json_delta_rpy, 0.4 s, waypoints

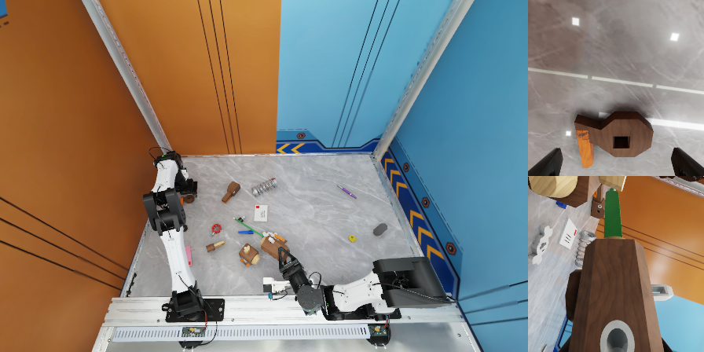R 152 -7 135, 91 40 -8, -6 32 94, 53. L 462 430 33, -1 0 -100, 14 -99 0, 86. Camera -113 53 892, 63 0 -78, -1 -100 -2

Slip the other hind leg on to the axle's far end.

{"right": {"position": {"x": 0.1, "y": -0.2, "z": 0.0}, "rotation": {"roll": 0.0, "pitch": 0.0, "yaw": -0.1}, "grip": 0.13}, "left": {"position": {"x": 1.7, "y": 1.1, "z": -18.3}, "rotation": {"roll": 0.3, "pitch": -0.9, "yaw": -0.1}, "grip": 0.93}}
